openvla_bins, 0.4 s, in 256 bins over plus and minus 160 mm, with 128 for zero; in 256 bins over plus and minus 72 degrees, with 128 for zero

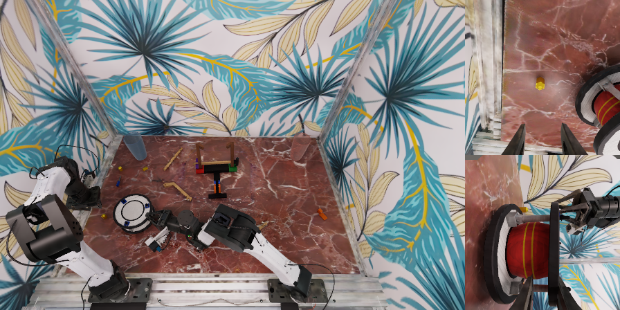R -332 247 875, -96 -22 16, 2 -63 -78, 26. L -540 203 852, -2 63 78, 98 -15 14, 36. Camera 911, 2 -63 -78

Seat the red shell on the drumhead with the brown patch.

139 129 125 128 128 128 71 126 137 142 128 131 131 101
